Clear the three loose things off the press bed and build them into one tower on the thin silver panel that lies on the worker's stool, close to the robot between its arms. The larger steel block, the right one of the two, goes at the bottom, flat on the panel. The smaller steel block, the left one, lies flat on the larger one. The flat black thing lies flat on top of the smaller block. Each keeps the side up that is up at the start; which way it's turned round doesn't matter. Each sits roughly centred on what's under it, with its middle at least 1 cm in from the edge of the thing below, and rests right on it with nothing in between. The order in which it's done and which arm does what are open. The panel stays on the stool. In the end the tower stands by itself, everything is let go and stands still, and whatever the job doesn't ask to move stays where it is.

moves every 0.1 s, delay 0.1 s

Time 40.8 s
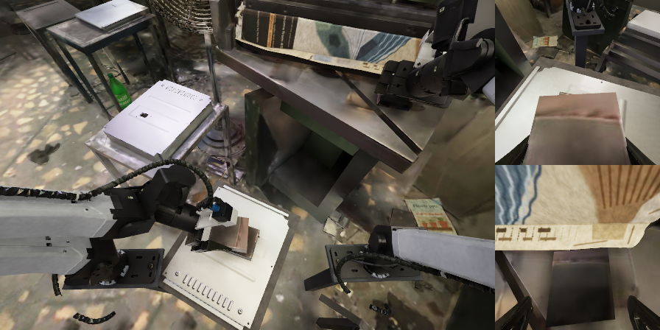C556 R593583355525569567594500465092 L495635285582556489487499401075

hold
L500502502
L500505502
L500507501
L501507501
L501506502
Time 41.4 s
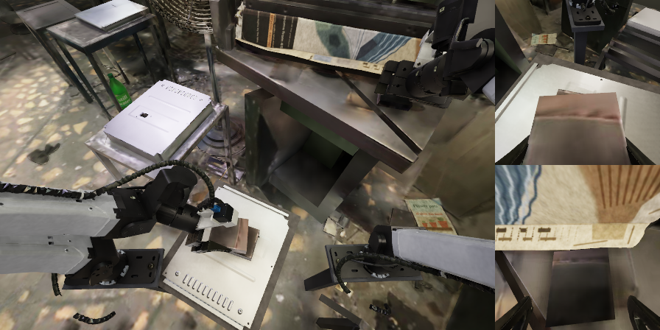C556 R593583355525569567594500465092 L495637285581558488487498401075

L500507502
L499509501
L498510499
L496511498
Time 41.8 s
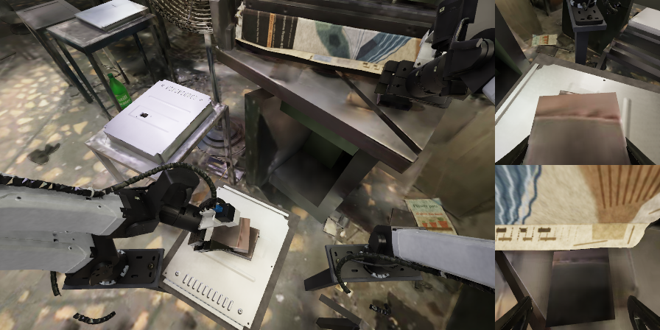C556 R593583355525569567594500465092 L496638286581557489487499401075

L495511499500499500490
L495511499
L495511498500499501490
L494511497
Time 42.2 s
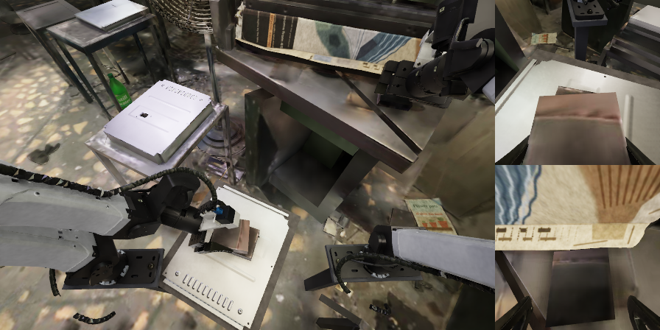C556 R593583355525570567594500465092 L496641286581557489487498401075

L492512497499499502490
L491515497498498503490
L500500500500500500490
L500500500
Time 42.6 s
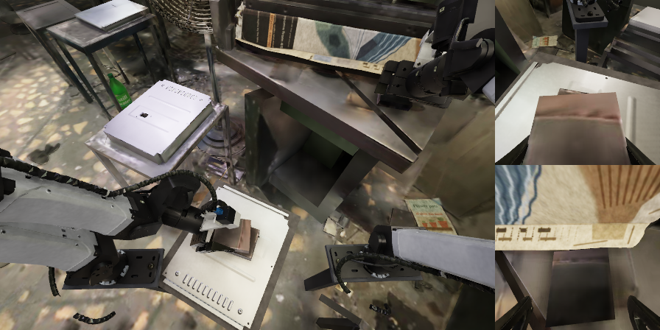C556 R593583355525570567594500465092 L497641286582556489487500401075

hold
hold
L499501500500499501519
L499500500500499501519
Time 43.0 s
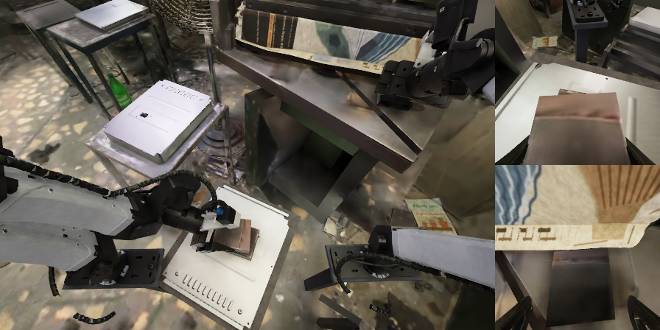C556 R593583355525570567594500465092 L497640286583555489486500401076

L497503501499499502515
L480533495494496514500
L472550491490495521500
L473547491490495520500
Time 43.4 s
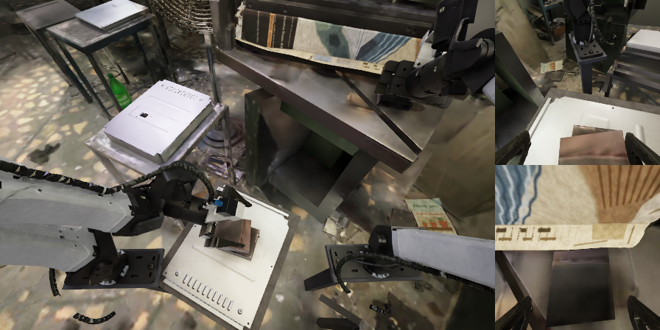C556 R593583355525570567594500465092 L503632288589543488483509402092

L475527495493495517500
L478509499495496513500
L476490500496497510500
L474480501496498509500
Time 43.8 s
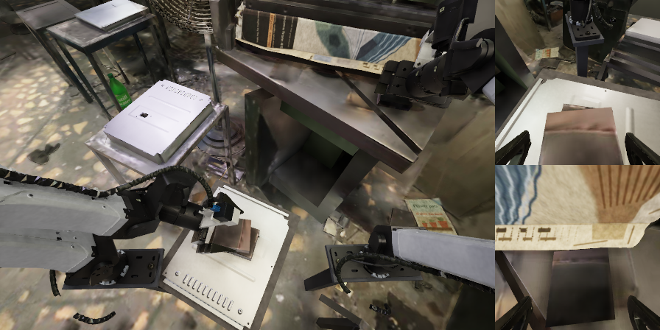C556 R593583355525570567594500465092 L498634287586549489485505401092

L474482498494499509500
L473488493492501510500
L477504487490502511500
L483510486490503511500
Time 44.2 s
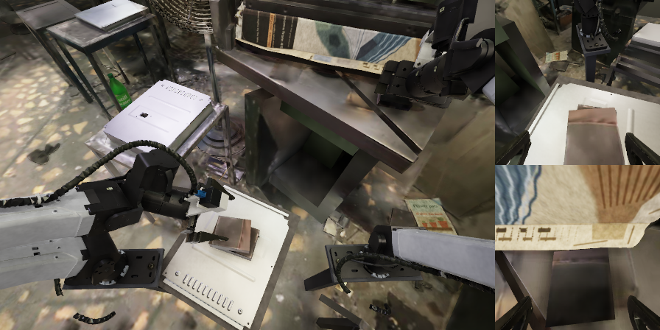C556 R593583355525570567594500465092 L493623290587549495489508401092

L488511487491503509500
L492507491493502507500
L494504493495501505500
L496502494495501504500
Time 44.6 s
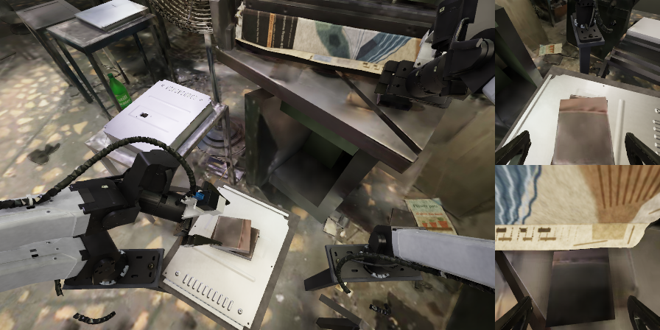C556 R593583355525570567594500465092 L491626288584553491487504401092

L496502495496501503500
L497502496497501502500
L497503497498500502500
L498502498
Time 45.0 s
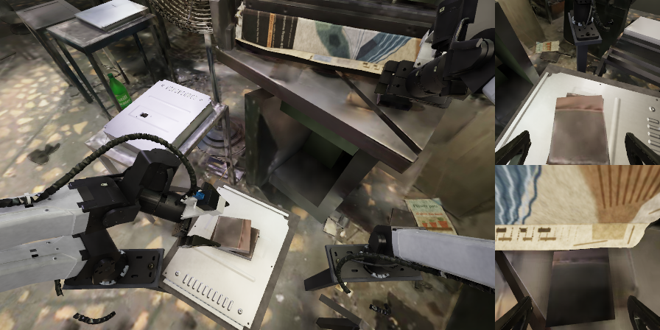C556 R593583355525570567594500465092 L490626287583555489486501401092

hold
hold
hold
hold
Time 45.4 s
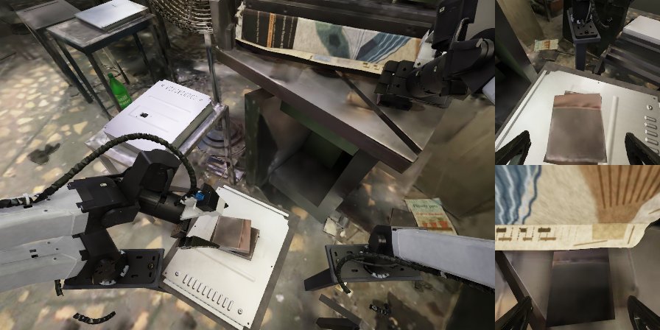C556 R593583355525570567594500465092 L490626287582555488486500401092

R502506505 L498493507500496501500
R505513511 L495487514500492502500
R507520516 L490478523500487503500
R508522519 L486475529500482505500
R504513515 L487487521498485506500
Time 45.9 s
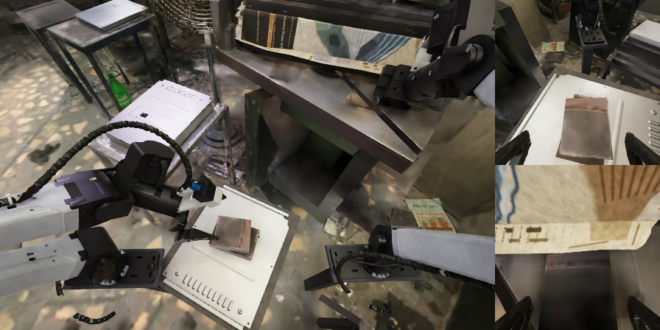C556 R595588357526571566593499464092 L489620291584554495493502400092

R501502511504498499500 L484490520496484508500
R499499506503498499500 L480491522495481509500
R500499504 L482490522496482508500
R500499503 L480487524496481507500
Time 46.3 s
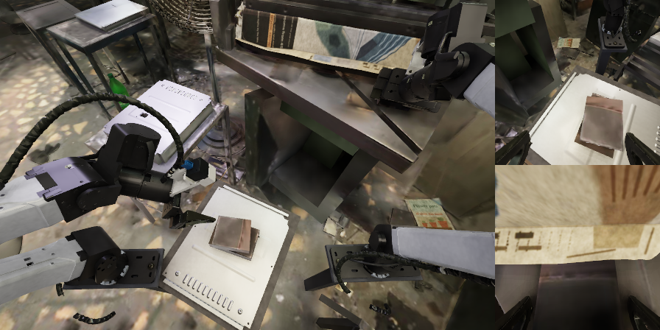C556 R596590360525570567594500465092 L485613298581557508508502400092

R500499503 L477487525496479508500
R500499502 L480490521496482507500
L478488521496481507500
L474489524495478508500
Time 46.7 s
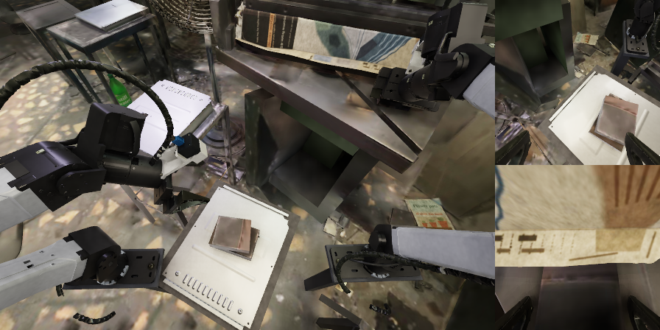C556 R596589361525569568594500466092 L480606305577561521525501403092

L478492520496482506500
L477490521496481506500
L473491522495479507500
L468486527495475507500
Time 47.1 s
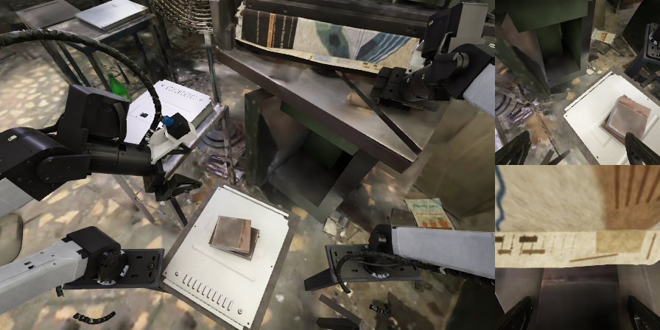C556 R596589361525569568594500466092 L474601312570564532541501409092

L465485529495473507500
L463489527493472507500
L462491526492472507500
L472497517493480506500
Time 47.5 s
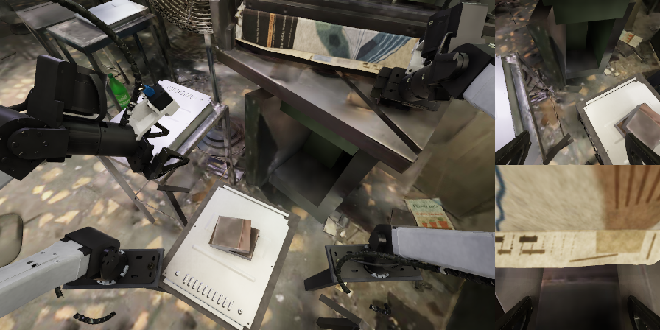C556 R596589361525569568594500466092 L465594320557568546563501422092

L474498515494481506500
L475499513494482505500
L473496515495482505500
L479497512497486503500
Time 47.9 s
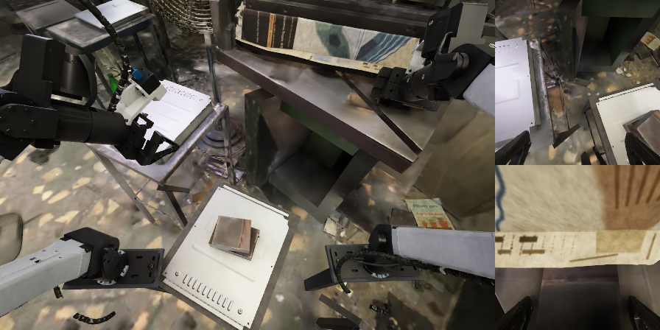C556 R596589361525569568594500466092 L458591325546573551575500434092

L482499510497488503500
L484501508497489503500
L484498509497489503500
L485498509498490503500
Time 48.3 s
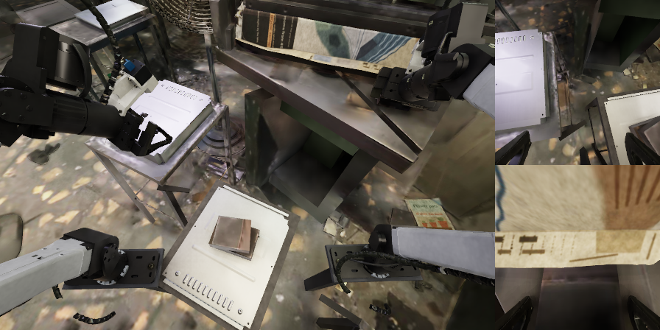C556 R596589361525569568594500466092 L453590328539575553581499442092

L486499508498490503500
L487500507498491502500
L487499507498491502500
L487499508498491502500
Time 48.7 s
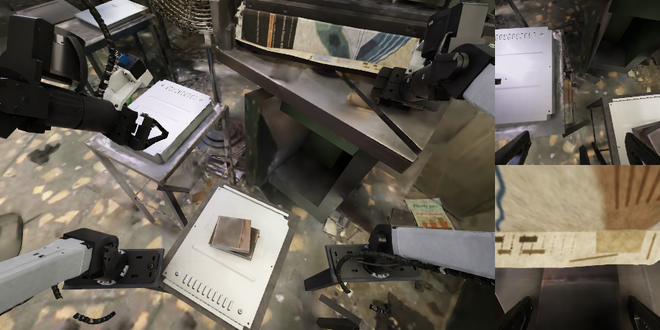C556 R596589361525569568594500466092 L450589330535576554585499447092

L490500506499493502500
L492501504499494502500
L493502503499496502500
L494502503499496502500
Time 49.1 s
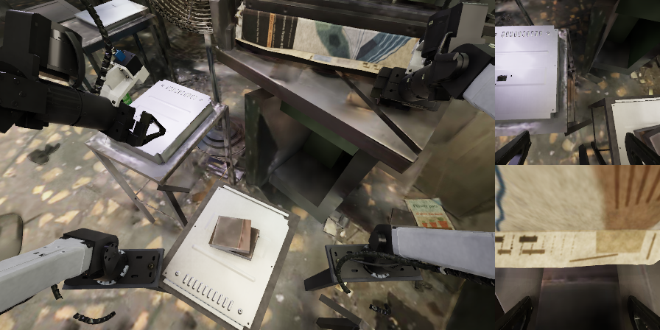C556 R596589361525569568594500466092 L449589330533577555587499450092

L494501503500496502500
L495501503500497502500
L496501503500497501500
L497500502
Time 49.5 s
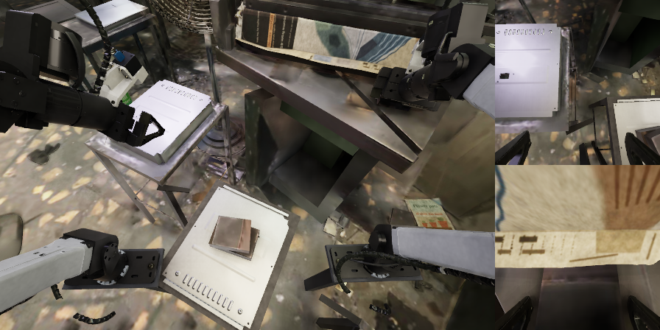C556 R596589361525569568594500466092 L448589331531577555587500452092

L498500502
hold
hold
hold
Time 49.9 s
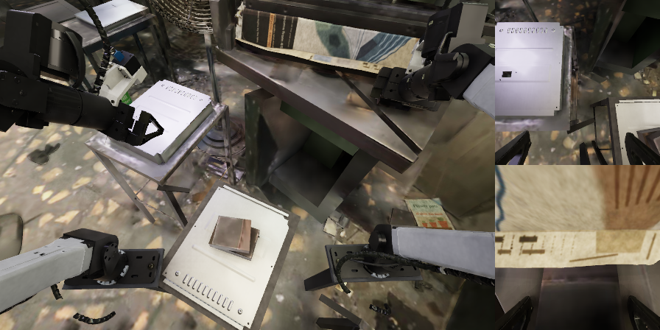C556 R596589361525569568594500466092 L447589331530578555588500453092

hold
R500501499500500500463
R500501499500500500463
R500501500500500500480
R500500500500500500485
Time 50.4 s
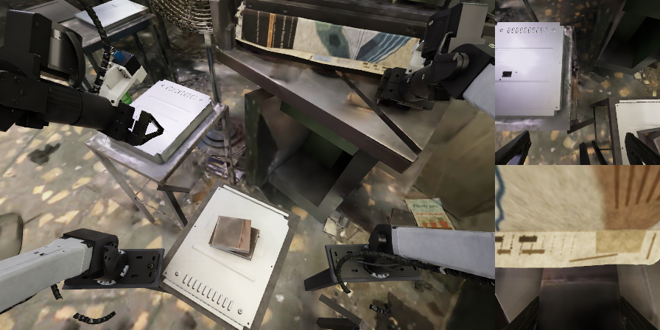C556 R596589361525569568594500466072 L447589331530578555588500453092

R500500500500500500485
R500500500500500500485
R499490496502500500490
R498479493505500499490
R497469489507500499490
R497459487510501499490
R498459493511501499490
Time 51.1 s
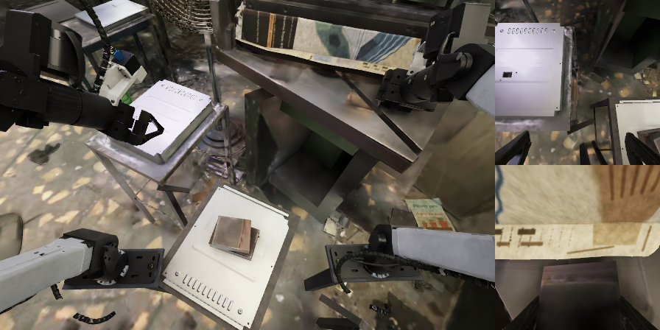C556 R596589357525571566594499466072 L447589331530578556588500453092

R499460501512501498490
R500460508514501498490
R500460510514501498490
R500460510514501498490
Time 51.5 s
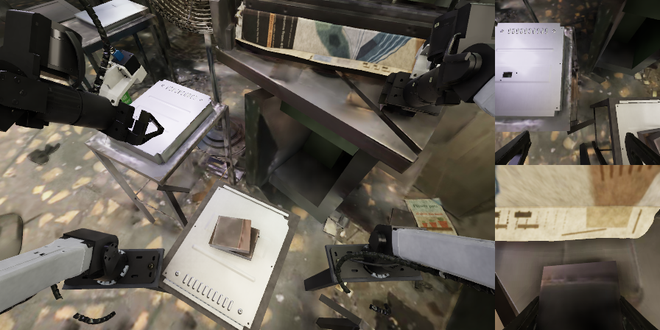C556 R595589355525572565594499465072 L447589331530578556588500453092

R500460510514501498490
R501461510515501498490
R502465510514501498490
R503474508511501499490
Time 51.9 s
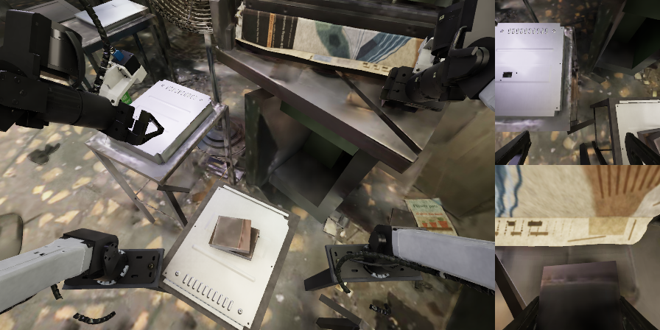C556 R595585355525569568594500466072 L447589331530578556588500453092

R502484508507501499490
R501493507504501500490
R501499505
R500501503
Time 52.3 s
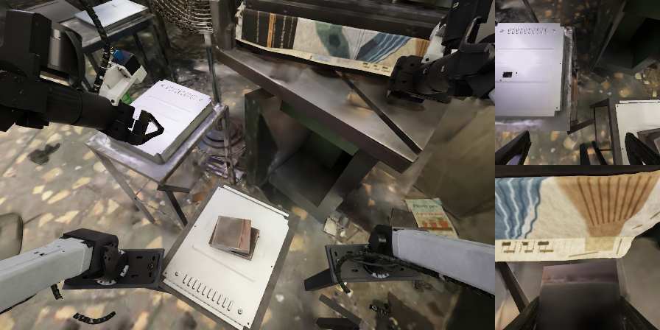C556 R596579356527563573594502465072 L447589331530578556588500453092

R499502502
R499503502
R499503501
R500503501
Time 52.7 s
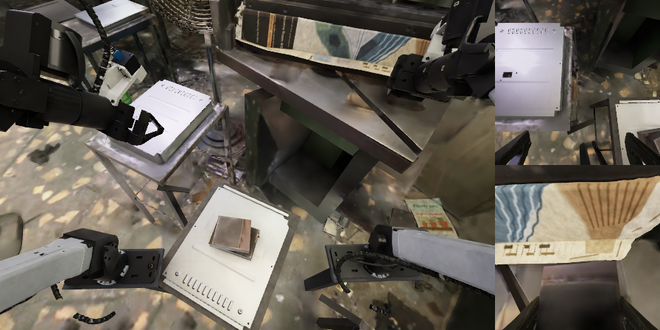C556 R595579357526563573593502465072 L447589331530578556588500453092

R500503501
R500503501
hold
hold
hold
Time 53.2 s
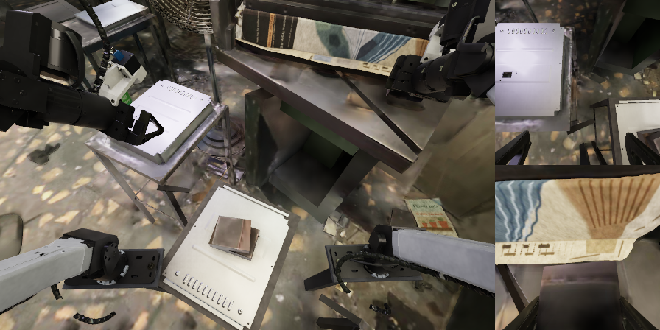C556 R595579357526563573594502465072 L447589331530578556588500453092

hold
R491500497500495500490
R482500495500491500490
R468500492499485500490
R458500487499480500490
R467501486498483500490
R466505482497482500490
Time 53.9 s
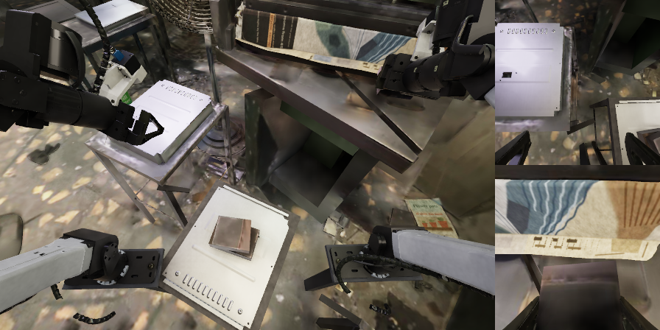C556 R586577357517562577597503477072 L447589331530578556588500453092

R464511480495481499490
R465513480494482499490
R461514478494479499490
R462514476494479498490
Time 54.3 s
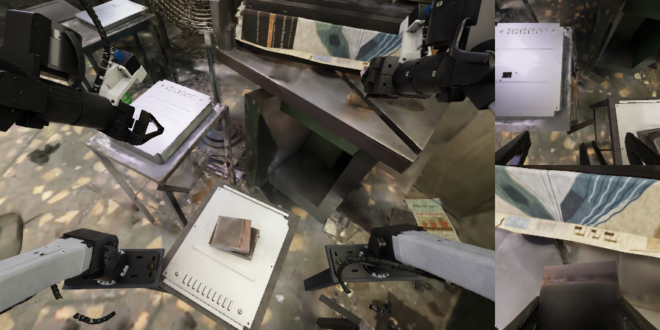C556 R575576354502561579600503495072 L447589331530578556588500453092

R467515477494481498490
R464515476494479498490
R463516475494479498490
R467516476494481498490
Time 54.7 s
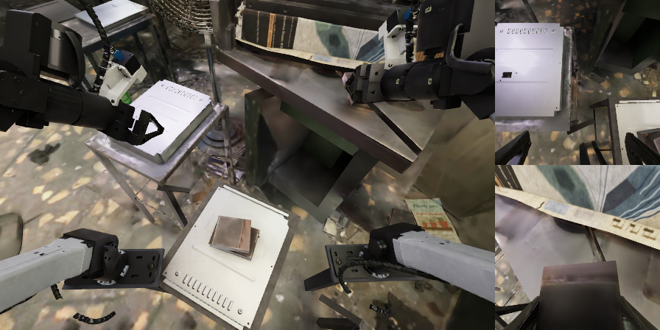C556 R565576350490562578599502511072 L447589331530578556588500453092

R465517473494480499490
R465518472495479498490
R469518473495481498490
R468519471495480498490
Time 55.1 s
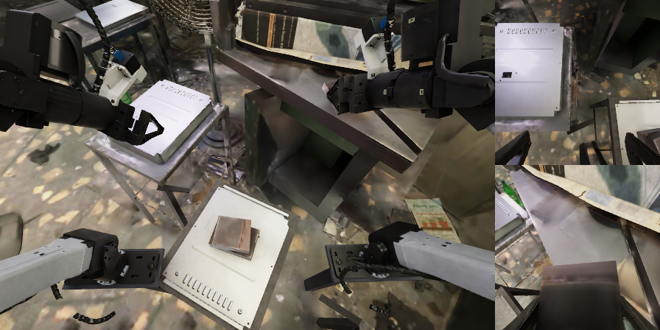C556 R554578344476563574596501530072 L447589331530578556588500453092

R467519470495479498490
R470518472495481498490
R469519469496480498490
R469520467496479498490
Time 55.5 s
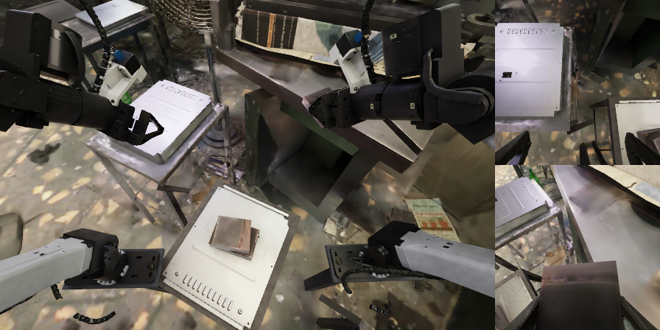C556 R543581338464564567588501547072 L447589331530578556588500453092

R472520469496480498490
R471519468497480498490
R470519467498480498490
R471519467498481499490
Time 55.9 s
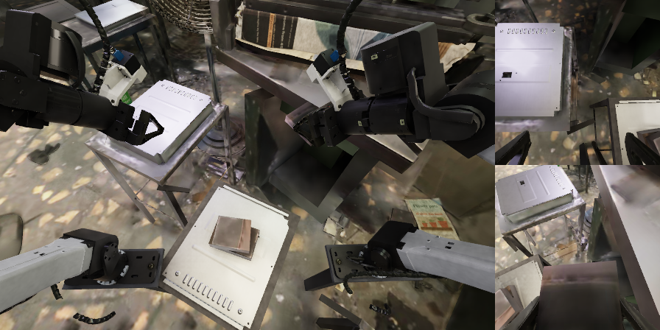C556 R533585329453567558578501562072 L447589331530578556588500453092

R472519467498481499490
R472519468499481499490
R472519468499481500490
R472520467499481500490
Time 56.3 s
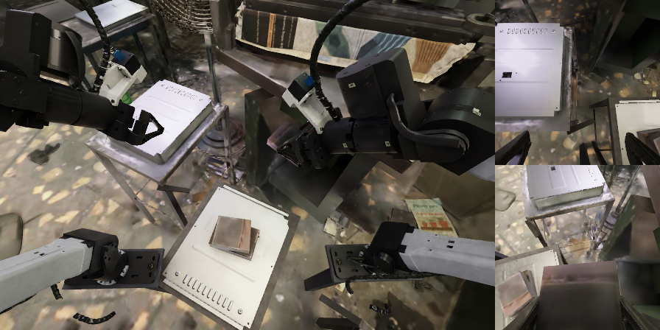C556 R524590320444568547565501576072 L447589331530578556588500453092

R472522468499481499490
R471523467499481499490
R470526468499481499490
R470529468499481499490
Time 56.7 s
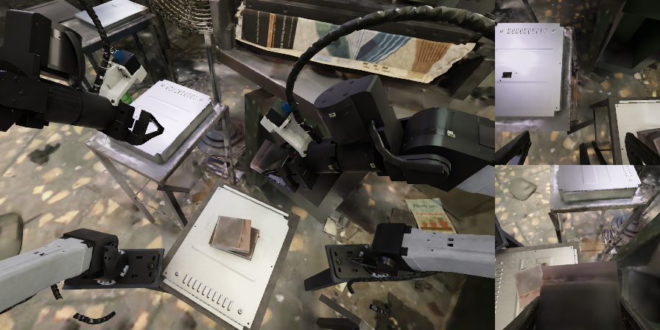C556 R515595310437568537551500586072 L447589331530578556588500453092

R471530469499482499490
R479523476499486499490
R480524477499487500490
R479526477499487500490
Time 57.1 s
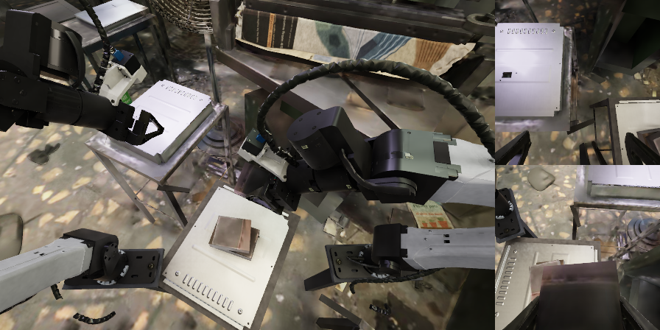C556 R507602302433569527537500593072 L447589331530578556588500453092

R476533473499485499490
R483529478499487498490
R485531480499489499490
R485532481499489501490
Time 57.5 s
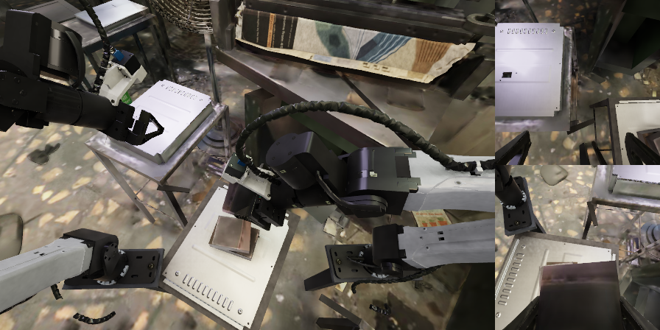C556 R500611295431570519526500597072 L447589331530578556588500453092

R483536479499489501490
R488533481499490500490
R492528485499492500490
R495522489500493501490
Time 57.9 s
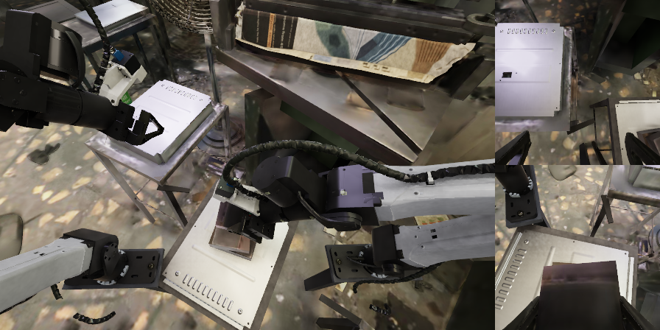C556 R496620291431571515520499598072 L447589331530578556588500453092

R496520491500494502490
R499521491499494500490
R500520491499495499490
R501518491499495499490
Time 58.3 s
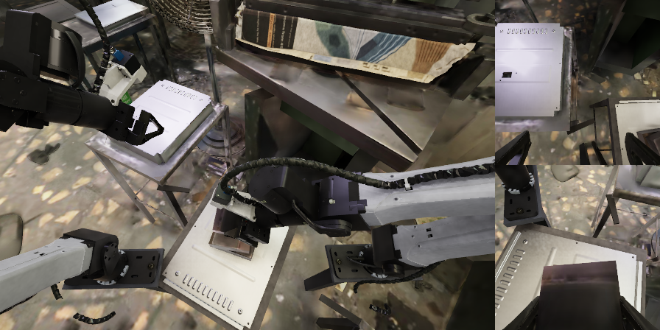C556 R494625291430570514519499598072 L447589331530578556588500453092

R502517490499495499490
R503517490498495499490
R504518491498495498490
R504518491498495498490
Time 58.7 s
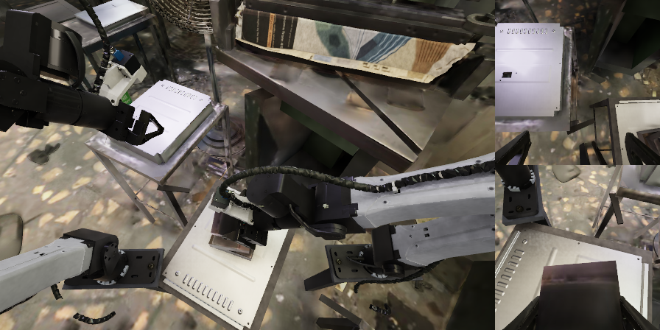C556 R493627290429569514518499598072 L447589331530578556588500453092

R505515491498495498490
R506512491498495498490
R506510491498495498490
R506510491498495498490
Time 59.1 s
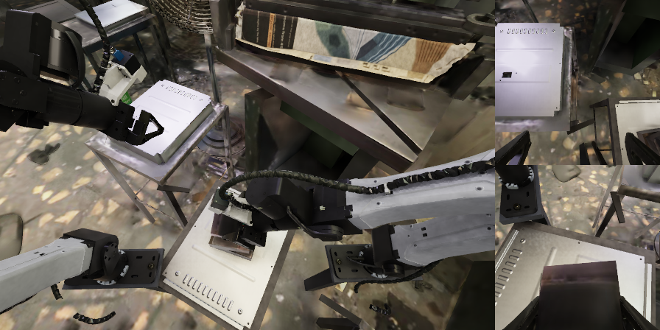C556 R492629290428568513517499598072 L447589331530578556588500453092

R507511491498495497490
R507511491498495497490
R507510492498496497490
R505507495499497498490
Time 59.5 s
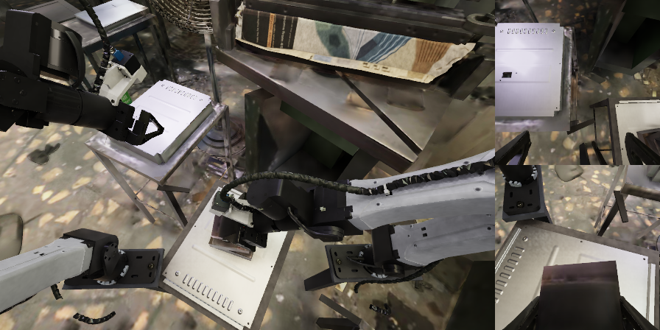C556 R493630289428569511515500599072 L447589331530578556588500453092

R503504497
R501502499
hold
hold
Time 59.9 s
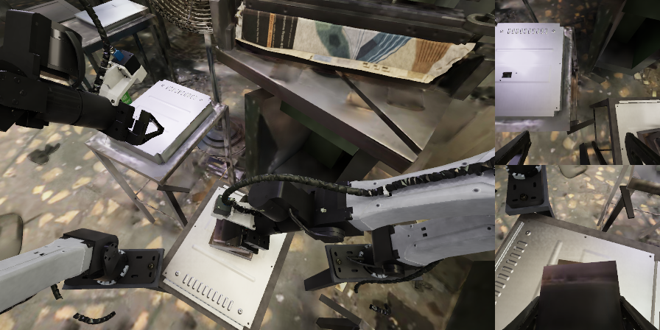C556 R494631288429570509513500599072 L447589331530578556588500453092

hold
R501503500
R501505500
R500507500
R499508501
R499507501
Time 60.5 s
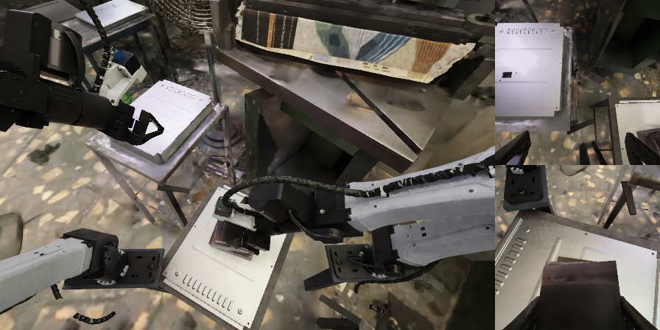C556 R494633288430571509513500599072 L447589331530578556588500453092

R499505501
R500506500500501500490
R500500500500500500490
R500500500
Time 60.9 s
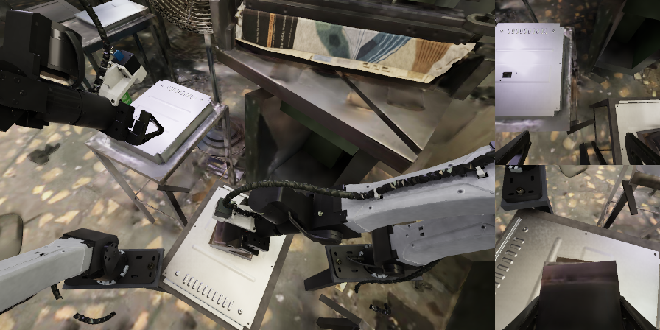C556 R494635288429570509513500599072 L447589331530578556588500453092

hold
hold
R501500500500500500522
R501500500500500500522
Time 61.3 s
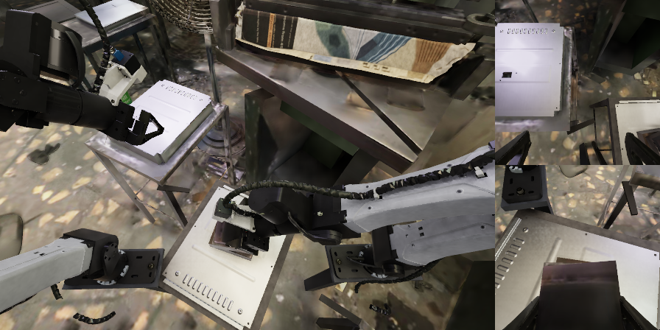C556 R493634288428569509513500599076 L447589331530578556588500453092

R502502500500500499516
R508510499499500494500
R511514498498500492500
R511514498498501492500
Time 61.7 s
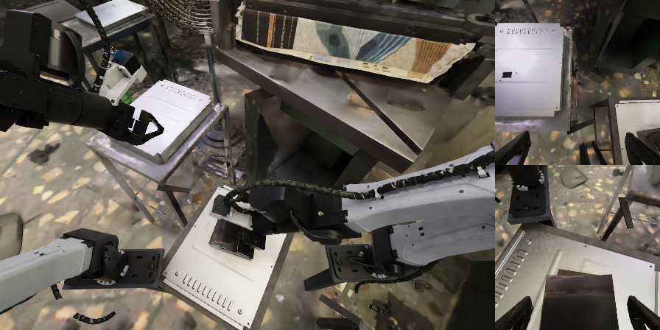C556 R491631288424565510512500599092 L447589331530578556588500453092

R514506498499501493500
R515496498499501494500
R518480498499501497500
R520471498
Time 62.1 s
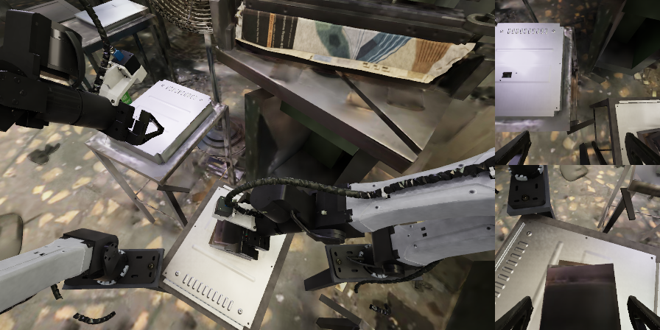C556 R494631288427568509512500599092 L447589331530578556588500453092

R524470498499501497500
R528474497499500495500
R529484496499500493500
R528491497498500492500
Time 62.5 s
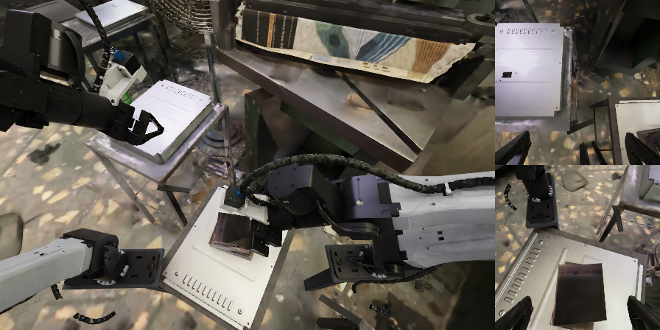C556 R498616287424564509512499599092 L447589331530578556588500453092

R521502499498501492500
R514507500498501493500
R509509501499501494500
R506507501499501496500
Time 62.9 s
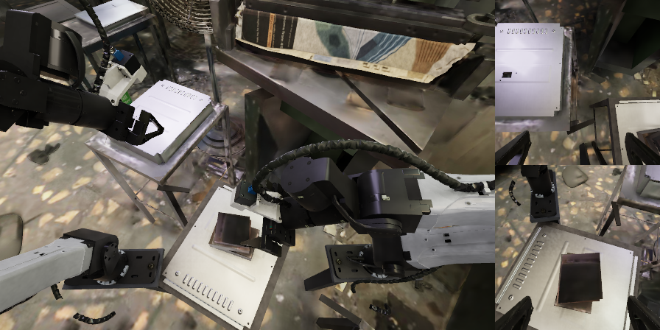C556 R504614286427568509511500599092 L447589331530578556588500453092

R504505502499501497500
R503503502
R502503502
hold
